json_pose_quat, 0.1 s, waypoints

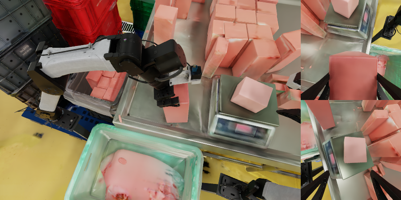R 281 -385 248, 25 52 -82, 97 -18 18, 94. L 193 -55 212, 22 -51 -83, -92 -38 -1, 85. Camera -81 -73 705, 40 16 -90, 37 -93 0
{"right": {"position": [0.281, -0.385, 0.248], "rotation": [0.117, -0.714, -0.631, -0.278], "gripper": 0.094}, "left": {"position": [0.193, -0.055, 0.212], "rotation": [0.156, 0.794, -0.534, 0.245], "gripper": 0.085}}

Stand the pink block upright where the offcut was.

{"right": {"position": [0.280, -0.385, 0.248], "rotation": [0.119, -0.712, -0.633, -0.280], "gripper": 0.095}, "left": {"position": [0.202, -0.078, 0.237], "rotation": [0.192, 0.774, -0.518, 0.308], "gripper": 0.045}}
